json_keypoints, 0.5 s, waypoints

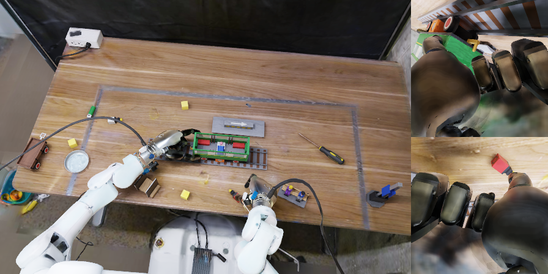R 353 -93 76, 24 50 -83, -78 61 14, 36, tips 34 -135 244, 36 -181 245, 32 -137 144, 51 -142 133, 63 -144 118. L 504 73 60, -1 -83 -56, 100 -1 0, 63, tips -48 130 237, -50 207 237, -17 148 143, 1 156 132, 19 161 122. Camera 32 1 1135, 43 4 -90, 9 -100 0
{"right": {"points": [324.1, -153.3, 175.7, 374.6, -110.4, 71.8, 331.4, -76.4, 79.7], "thumb": [34.1, -134.6, 244.4], "index": [36.0, -180.9, 244.9], "middle": [31.6, -137.4, 143.5], "ring": [50.9, -141.6, 132.6], "little": [62.6, -143.8, 118.4]}, "left": {"points": [505.1, 172.1, 127.4, 545.8, 72.0, 60.6, 462.3, 73.2, 60.2], "thumb": [-48.2, 130.4, 237.2], "index": [-50.5, 207.3, 237.2], "middle": [-17.1, 148.2, 143.1], "ring": [0.7, 155.9, 132.1], "little": [18.7, 160.7, 122.1]}}

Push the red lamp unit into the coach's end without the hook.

{"right": {"points": [325.6, -152.8, 168.7, 376.3, -111.8, 63.8, 331.2, -76.1, 72.1], "index": [36.0, -180.6, 244.8]}, "left": {"points": [505.1, 172.1, 127.4, 541.6, 72.0, 60.7, 466.4, 73.0, 60.3], "thumb": [-48.1, 130.4, 237.2]}}
